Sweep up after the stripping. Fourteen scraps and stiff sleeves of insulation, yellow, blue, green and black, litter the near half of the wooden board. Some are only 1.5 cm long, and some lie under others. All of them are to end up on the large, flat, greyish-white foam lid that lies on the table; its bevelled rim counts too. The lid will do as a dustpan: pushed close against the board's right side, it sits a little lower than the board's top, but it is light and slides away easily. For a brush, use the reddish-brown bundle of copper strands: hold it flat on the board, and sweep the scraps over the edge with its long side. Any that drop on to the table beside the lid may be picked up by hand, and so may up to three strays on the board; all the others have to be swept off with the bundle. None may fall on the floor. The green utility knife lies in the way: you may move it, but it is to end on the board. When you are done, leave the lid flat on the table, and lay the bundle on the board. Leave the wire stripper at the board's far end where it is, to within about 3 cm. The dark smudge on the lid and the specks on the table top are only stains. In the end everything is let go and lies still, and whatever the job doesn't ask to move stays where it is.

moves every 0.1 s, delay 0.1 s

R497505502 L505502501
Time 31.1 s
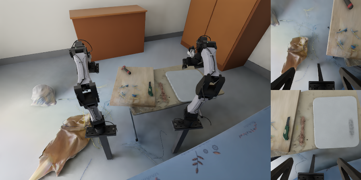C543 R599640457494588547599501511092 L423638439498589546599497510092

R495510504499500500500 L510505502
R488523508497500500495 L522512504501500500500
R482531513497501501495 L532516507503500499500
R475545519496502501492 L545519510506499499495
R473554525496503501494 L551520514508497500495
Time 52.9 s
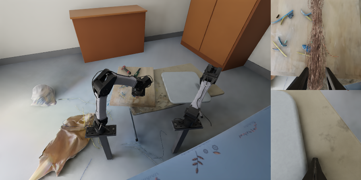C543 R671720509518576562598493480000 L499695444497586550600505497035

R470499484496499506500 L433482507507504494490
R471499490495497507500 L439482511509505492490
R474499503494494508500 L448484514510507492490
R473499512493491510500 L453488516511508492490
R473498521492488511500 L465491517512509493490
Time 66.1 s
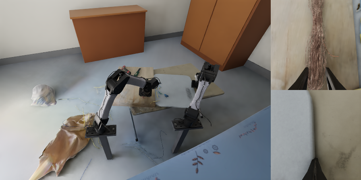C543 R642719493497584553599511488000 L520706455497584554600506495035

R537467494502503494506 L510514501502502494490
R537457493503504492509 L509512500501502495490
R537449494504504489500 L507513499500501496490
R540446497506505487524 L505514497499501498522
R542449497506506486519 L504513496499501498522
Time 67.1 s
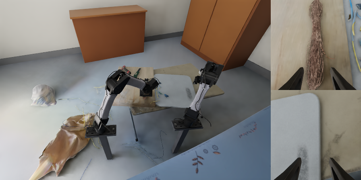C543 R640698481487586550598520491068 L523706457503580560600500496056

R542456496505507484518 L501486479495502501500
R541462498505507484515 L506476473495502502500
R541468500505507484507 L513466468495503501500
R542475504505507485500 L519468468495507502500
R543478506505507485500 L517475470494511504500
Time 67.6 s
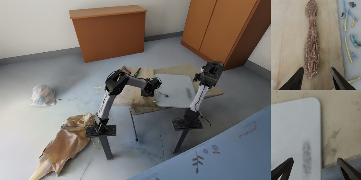C543 R640690477487586550598520491092 L528698451506581559600500491056

R543480508506507484500 L511489474492520508495
R544480509506507484500 L508497477491528510495
R544481509506507483500 L508500478489537512492
R544481509506507483500 L509500478488542512495
R540483509506507484500 L510502479488546512493
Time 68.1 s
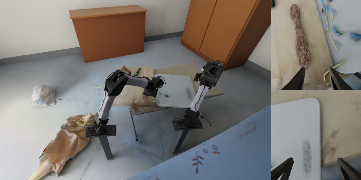C543 R642688477489585551598519490092 L533696446513584552592509462048

R533487509504505486500 L509503480488547512495
R525491508503504488500 L510501480487548511493
R518494506502503490500 L512500479487549510495
R512498504501502494500 L512502479487545510494
R507500502501501496500 L508510477487541510500
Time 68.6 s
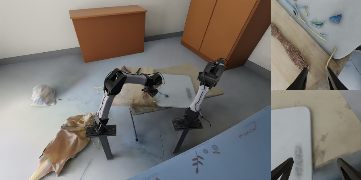C543 R650685479500584554599508486092 L536693445525589537560516421038

R502501501 L504517476487532510500
L499520476487525509500
R498502498 L498516479488516507500
R497503498 L498512482489510504500
R497503498 L498511484490506503500
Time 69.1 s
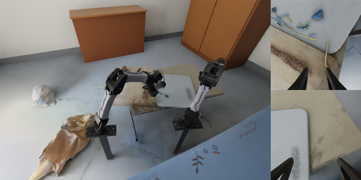C543 R652684480503583555599506486092 L538695443526593527536517408036

R497503498 L498511485490505502500
R497504498 L498511485490504502500
R497504498 L499510487491503501500
R497503498 L499507490494502501500
R498502499 L500503494496501500500
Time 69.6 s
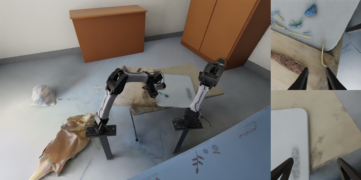C543 R651685480503584555599506486092 L537697440524595520532511406036

L501500497
hold
hold
hold
hold
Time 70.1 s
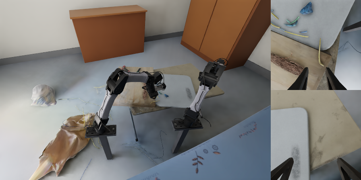C543 R651685480502584555599506486092 L537698439525595518531509406036

L501505501
L502509501
L504518500501501500492
L506523500501501500492
L507522501502501499495
L507522501
L507519502502501498500
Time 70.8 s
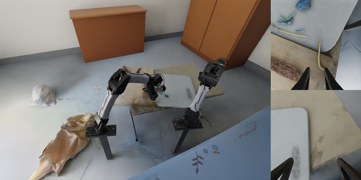C543 R651685480502584555599506486092 L537704439523596516531508405029

L507517502503501498500
L506515502503501498500
L505514500502501498500
L505513501502501498500
L505513501502501498500
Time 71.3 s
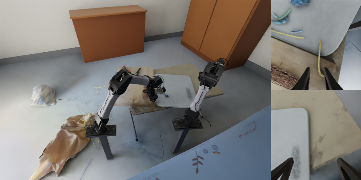C543 R651685480502584555599507486092 L538708440523596516531509405029

L505511500
L504510499
L504510499
L503508499
L503508499
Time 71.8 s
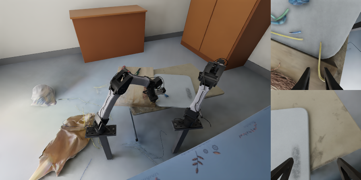C543 R651685480502584555599507486092 L539710440524596517531509405029

L503507498
L503506498
L503506498
L502506498
L502505499
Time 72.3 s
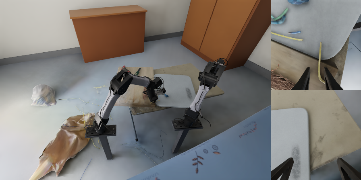C543 R651685480502584555599507486092 L539711440524596517531509405029

L502502500
L502502500
L501502499
L500502499
L499502498
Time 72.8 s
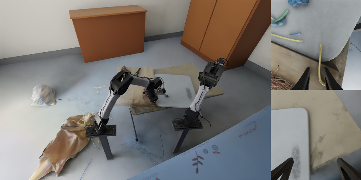C543 R651685480502584555599507486092 L539711441526595518531510405029

L499502498
L499502498
L499502498
L499502498
L499502498
L499502498500500501471
L499502498500500501471
L498501500500499501490
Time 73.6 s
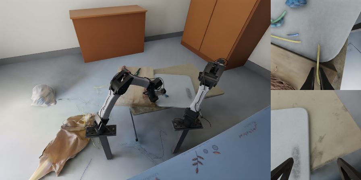C543 R651685480502584555599507486092 L540712439526595518530509405002

L496500503
L496500503
L496500503
L496501503
L496502503
L496502503
L496502503
L496502503
L496502503
L496497502
L495492502
L493482501
L492471500
L491467499
L492463499
L494463501
L497464503
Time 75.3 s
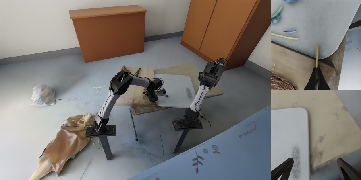C543 R651685480502584555599507486092 L538711438523596516530508405002

L500465505503499498498
L501466506503499497498
L501467506503499497498
L501467506503499497498
L501471505503499497498
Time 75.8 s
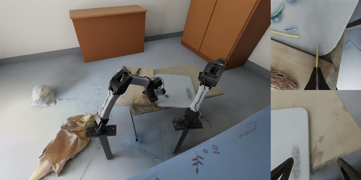C543 R651685480502584555599507486092 L538707438523596516530509405002

L500481504
L498495501
L497505499
L498506499
L499505500
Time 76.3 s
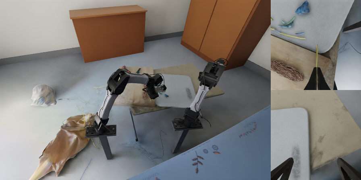C543 R651685480502584555599507486092 L538701438526595518530509405002

L500505501
L500505501
L500505501
L500505501
L500504501
L500504501
L500504501
L500504501
L500504500
L500503500
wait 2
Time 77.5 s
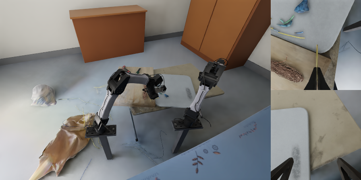C543 R651685480502584555599507486092 L538702438525595517530509405002

hold
L506500503
L511499505
L525497511501500499498
L534495513501501498498
L539500514503501495498
L537507511504502494498
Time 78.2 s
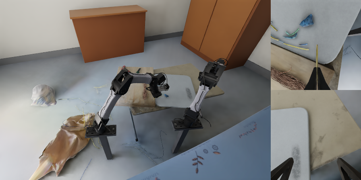C543 R651685480502584555599507486092 L549702445529593520530511405002

L530516506504502494498
L530517508505502492498
L525513508505502492498
L521509508505501493498
L516505505504501494498
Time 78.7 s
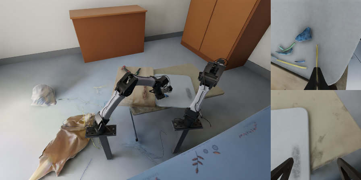C543 R651685480502584555599507486092 L555710447533592522529512405002

L512503503503501495498
L509501500502501497526
L507502499501501498526
L505503498501501498519
L505502498
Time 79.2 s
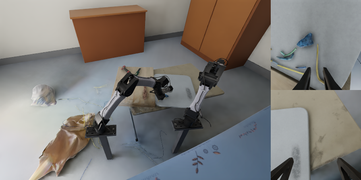C543 R651685480502584555599507486092 L557711448535591524529513405027

L505501498
L504501498
L503501498
hold
L499496499
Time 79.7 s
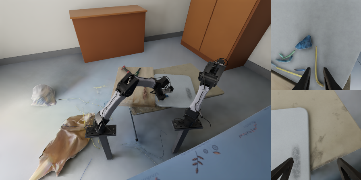C543 R651685480502584555599507486092 L558711448537590524529514405027

L497491499
L495479497
L492467495
L484452494499498500505
L477437492499496499505
L465429494498490497514
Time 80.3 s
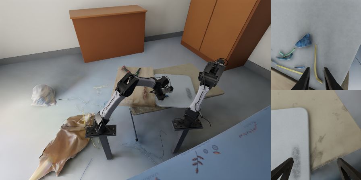C543 R651685480502584555599507486092 L557706446536590524529514405031

L454432494497484496512
L440443497495476496523
L431451501494471496518
L427455503493467496526
L427454503494466494517
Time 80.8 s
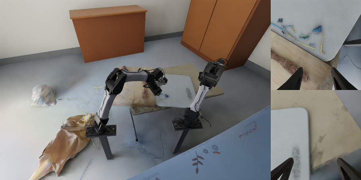C543 R651685480502584555599507486092 L539687445536589530551508414067

L434457502494469494520
L440462500495472495512
L454471499495478497511
L463480496496483499505
L473487495496489500500
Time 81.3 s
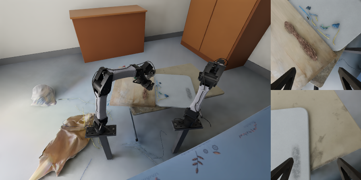C543 R651685480502584555599507486092 L522675447532587536574501432090

L479490495497492501500
L483490496498494500500
L485489496499495500500
L486489497499496500500
L486487497500496500500
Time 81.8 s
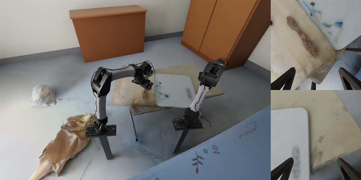C543 R651685480502584555599507486092 L520675446530588535576500435090

L488488498500497500500
L492493498
L496499499
L499502500
hold
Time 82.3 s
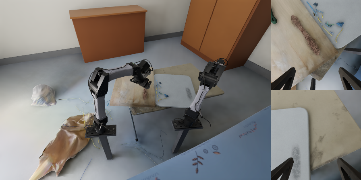C543 R651685480502584555599507486092 L517672445530588536578499438090

hold
L502501501
L502500501
L502500501
L502500501
L502500501
L502500501
hold
L502500501
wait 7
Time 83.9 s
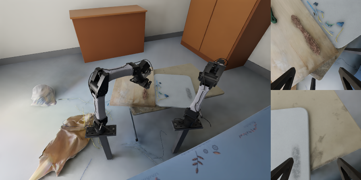C543 R651685480502584555599507486092 L517672445529588536578500438090

hold
hold
hold
hold
hold
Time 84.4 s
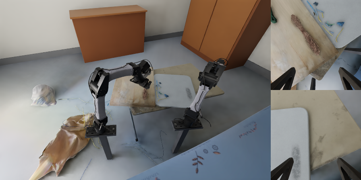C543 R651685480502584555599507486092 L517672445529588536578500438090

done
